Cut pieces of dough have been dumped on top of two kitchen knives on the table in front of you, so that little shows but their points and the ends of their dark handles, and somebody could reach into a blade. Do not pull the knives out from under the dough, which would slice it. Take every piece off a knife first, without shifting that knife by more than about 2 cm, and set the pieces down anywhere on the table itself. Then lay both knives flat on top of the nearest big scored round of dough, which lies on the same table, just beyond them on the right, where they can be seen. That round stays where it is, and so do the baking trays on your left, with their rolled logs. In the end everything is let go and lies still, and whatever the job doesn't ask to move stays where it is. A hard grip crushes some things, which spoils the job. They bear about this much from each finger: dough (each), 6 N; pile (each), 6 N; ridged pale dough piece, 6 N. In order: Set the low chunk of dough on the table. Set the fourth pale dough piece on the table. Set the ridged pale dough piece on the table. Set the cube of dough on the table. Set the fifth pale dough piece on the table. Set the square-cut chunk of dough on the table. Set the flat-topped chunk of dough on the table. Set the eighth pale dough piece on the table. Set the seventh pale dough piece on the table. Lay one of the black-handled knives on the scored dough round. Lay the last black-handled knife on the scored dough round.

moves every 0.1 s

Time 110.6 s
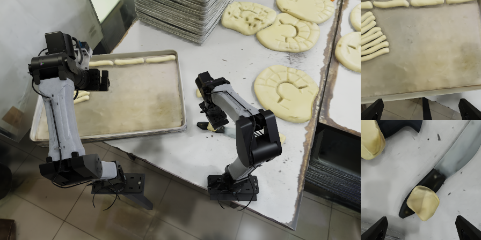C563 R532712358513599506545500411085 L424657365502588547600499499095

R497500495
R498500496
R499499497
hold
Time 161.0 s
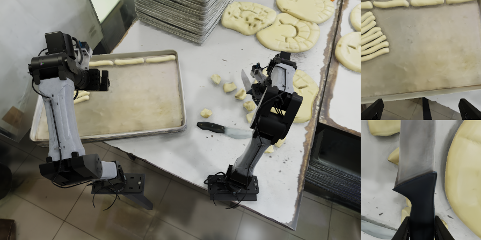C563 R584711383494598516598503520031 L424657365501588547600499499094

R579493516506542498490
R581494516506542497490
R581496514505542497490
R581496514504543497490
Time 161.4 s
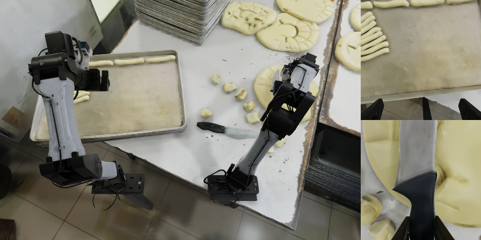C563 R609714385503598518597501476031 L424657365501588547600499499094

R569502512504538497490
R556509509503533497490
R534511505503521498490
R522509507504512497490
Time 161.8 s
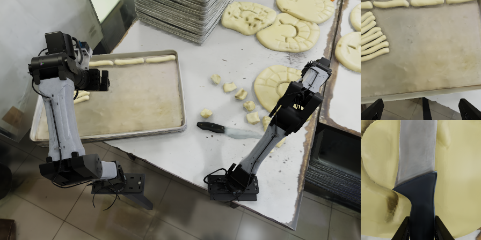C563 R624720385508599514585500447031 L424657365501588547600499499094

R514502509505505497490
R511500509505503496490
R508502507504502497490
R506503506503501498490
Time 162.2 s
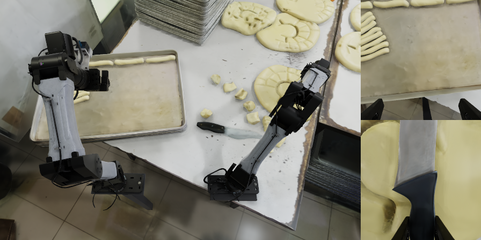C563 R626722386510598516583501445031 L424657365501588547600499499094

R507500505503500498490
R507499505503500498490
R506499505503500498490
R506499506502500498490
R506499506502500498490
R506499506502500498490
R505498505502500498536
R504498503502500498536
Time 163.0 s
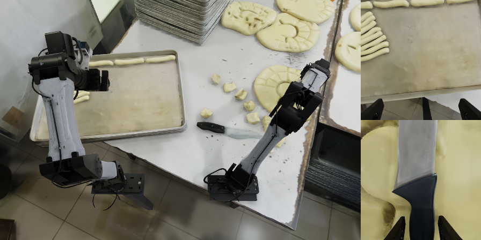C563 R626722387511598517583500445042 L424657365501588547600499499094

R502498502501500499523
R500498498
R498499496
R498499496
R497499496
R497499496
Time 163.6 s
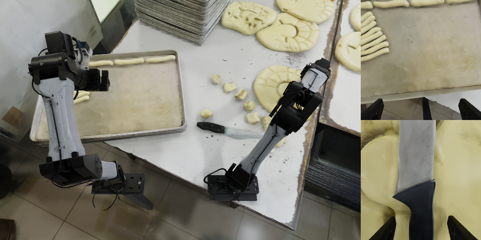C563 R627722388513597519583500445065 L424657365501588547600499499094

R498499496
R498499497
R499499498
R500498499
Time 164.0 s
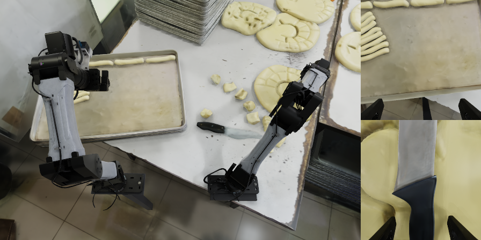C563 R627722387511598518583500445065 L424657365501588547600499499094

R501498500
R501498500
R501498501
R501498501
R501498501
R501498501
R501498501
R501498501
R501498501
R501498501
R501498501
hold
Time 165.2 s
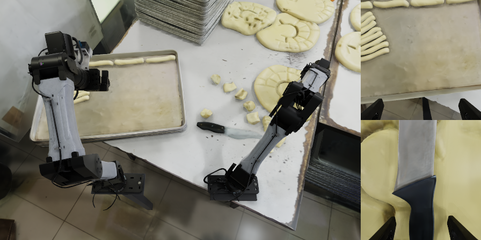C563 R627722387511598518583500445065 L424657365501588547600499499094

hold
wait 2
R500484500501500499500
R501468501502500498500
R489440496505504497500
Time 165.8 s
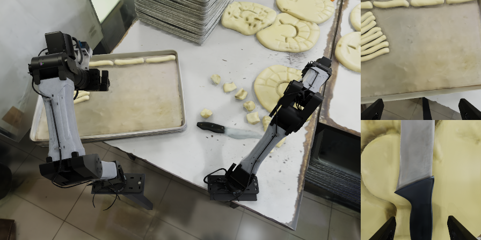C563 R627718388512598518583500444065 L424657365501588547600499499094

R476416490507508497500
R452434479505517500500
R434463474503524503500
R420501470499528508500
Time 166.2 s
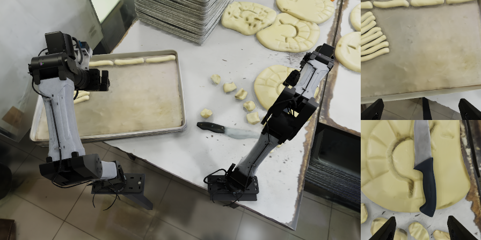C563 R614698383518596522574502433065 L424657365501588547600499499094

R420525469496532511500
R427528471497535509512
R431520473499537507512
R432512474501537505507
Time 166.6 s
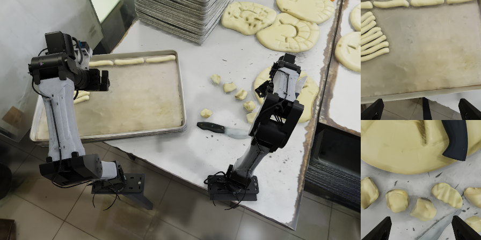C563 R587707374511599511552504415077 L424657365501588547600499499094

R432510474502538505500
R431512471500538505500
R430515468498539506500
R430515467498539506500
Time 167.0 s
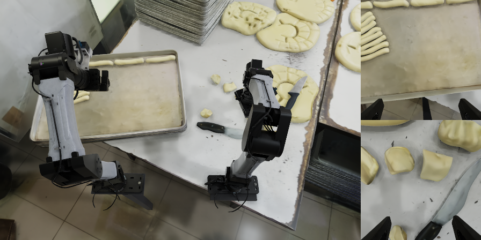C563 R563710368509599509524506403077 L424657365501588547600499499094

R431515465497540506500
R439513466496537506500
R446511469496535505500
R462510473496528504500
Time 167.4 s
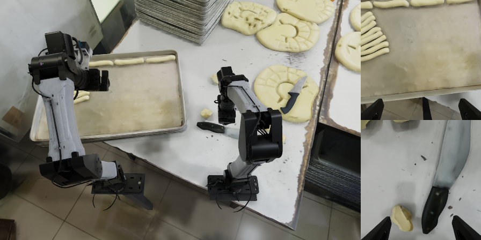C563 R542713362505600506495506400077 L424657365501588547600499499094

R473508476496522503500
R488510480494516501500
R496512483493510500500
R499511484493506499500
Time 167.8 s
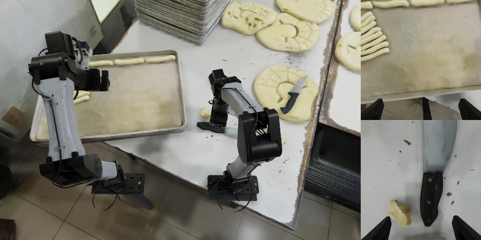C563 R537714361504600505480505402077 L424657365501588547600499499094

R500511485493503499500
R500510485493501499500
R500510485493500499500
R500509485494500499500
